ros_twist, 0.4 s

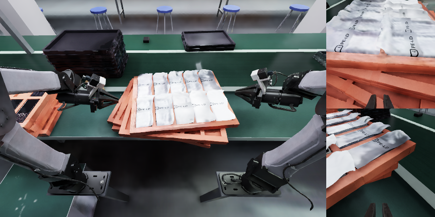R 336 -334 134, 53 78 -35, 83 -56 0, 10. L 290 203 137, 18 -92 -34, -98 -19 -1, 10. Camera -84 -8 561, 61 1 -79, 1 -100 -1

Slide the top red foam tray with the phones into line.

right_twist: {linear: {x: -0.001, y: -0.001, z: 0.001}, angular: {x: 0.00, y: 0.00, z: 0.00}}
right_gripper: {position: 0.009}
left_twist: {linear: {x: 0.002, y: 0.000, z: 0.000}, angular: {x: 0.00, y: 0.00, z: 0.00}}
left_gripper: {position: 0.009}
